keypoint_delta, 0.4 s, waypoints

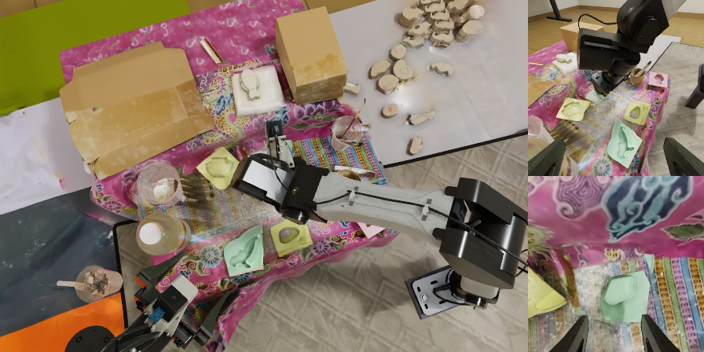R 26 793 223, -10 84 54, 98 0 17, 48. L -97 621 -2, 60 34 72, 76 3 -65, 91. Camera 843, 0 97 25, 100 0 0

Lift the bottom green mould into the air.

R501498501510499508501497503 L499499496509489493504498502
